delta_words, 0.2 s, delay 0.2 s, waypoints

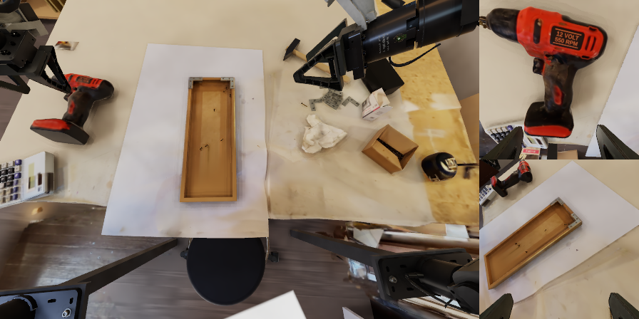R 135 257 264, -73 66 17, 47 31 83, 92. L -373 302 237, 0 100 -5, 100 0 5, 76. Camera 414, 3 96 29, 100 -4 0

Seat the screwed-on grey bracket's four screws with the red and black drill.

R near 1 tipaway 0 open 1 L right 1 up 12 away 5 tipaway 2 open 1
